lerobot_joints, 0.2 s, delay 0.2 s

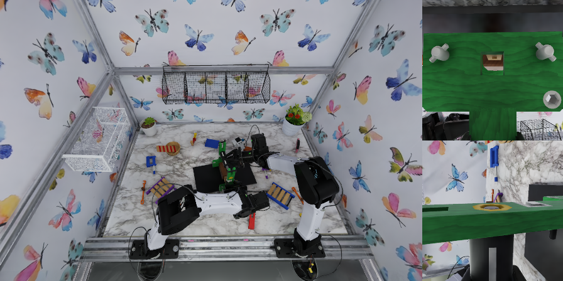R joints 21 111 65 9 -61 53, 365 -4 137, 5 96 -28, 6 -28 -96, 28. L joints -74 114 79 -45 -60 100, 253 -24 111, 86 17 -49, -19 98 -1, 32. Camera -117 68 881, 63 0 -78, -1 -100 0
{"right_j1.pos": 21.0, "right_j2.pos": 111.2, "right_j3.pos": 64.8, "right_j4.pos": 9.4, "right_j5.pos": -61.1, "right_j6.pos": 52.5, "right_grip.pos": 29, "left_j1.pos": -73.7, "left_j2.pos": 114.1, "left_j3.pos": 79.0, "left_j4.pos": -45.4, "left_j5.pos": -59.7, "left_j6.pos": 100.3, "left_grip.pos": 34}

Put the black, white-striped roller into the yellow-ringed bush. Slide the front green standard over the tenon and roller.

{"right_j1.pos": 21.0, "right_j2.pos": 111.2, "right_j3.pos": 64.8, "right_j4.pos": 9.4, "right_j5.pos": -61.1, "right_j6.pos": 52.5, "right_grip.pos": 0, "left_j1.pos": -72.4, "left_j2.pos": 114.6, "left_j3.pos": 76.6, "left_j4.pos": -40.1, "left_j5.pos": -59.8, "left_j6.pos": 103.3, "left_grip.pos": 0}
